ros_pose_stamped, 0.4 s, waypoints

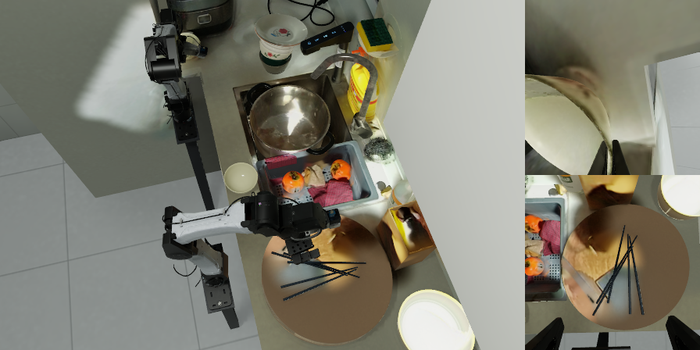R 273 -354 311, 47 -1 -88, -1 -100 1, 95. L 41 559 61, 13 35 -93, -32 -87 -37, 6. Camera 80 -708 1440, 9 44 -89, 97 -23 -1
right_pose: {position: {x: 0.2730, y: -0.3538, z: 0.3110}, orientation: {x: 0.970, y: -0.001, z: 0.243, w: 0.005}}
right_gripper: {position: 0.0946}
left_pose: {position: {x: 0.0406, y: 0.5587, z: 0.0609}, orientation: {x: -0.967, y: 0.173, z: -0.031, w: 0.187}}
left_gripper: {position: 0.0061}

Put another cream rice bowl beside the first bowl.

right_pose: {position: {x: 0.2730, y: -0.3538, z: 0.3111}, orientation: {x: 0.970, y: -0.001, z: 0.243, w: 0.005}}
left_pose: {position: {x: 0.0418, y: 0.5500, z: 0.0775}, orientation: {x: -0.969, y: 0.173, z: -0.030, w: 0.176}}
left_gripper: {position: 0.0000}
